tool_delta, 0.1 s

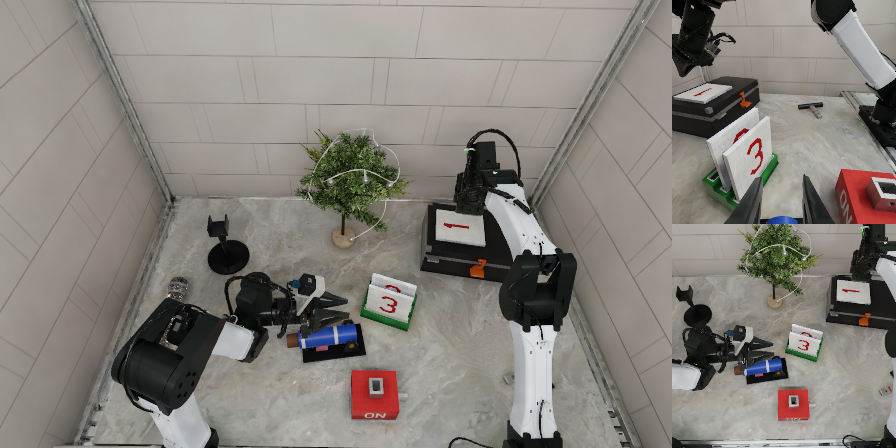R 345 758 735, 6 80 60, 10 -60 79, 0. L 22 751 402, 99 5 10, 10 0 -99, 30. Camera 922, 1 76 65, 100 -1 0

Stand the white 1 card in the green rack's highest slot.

R493494522501496504500 L500500500500500500501
